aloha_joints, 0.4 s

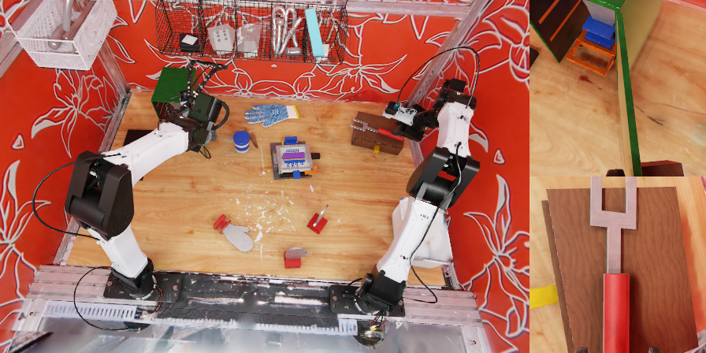R joints -23 142 137 -67 -27 -91, 535 -440 116, 43 31 -85, 88 -34 32, 34. L joints -23 102 77 -31 -32 -38, 443 220 154, 64 32 -70, 43 -90 -1, 0. Camera -118 -13 857, 50 1 -86, 6 -100 2
[-0.394, 1.772, 1.338, -0.545, -0.557, -0.661, 0.00, -0.395, 2.476, 2.392, -1.169, -0.468, -1.588, 0.37]

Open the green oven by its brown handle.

[-0.400, 1.778, 1.350, -0.545, -0.545, -0.664, 0.00, -0.395, 2.476, 2.392, -1.169, -0.468, -1.588, 0.37]
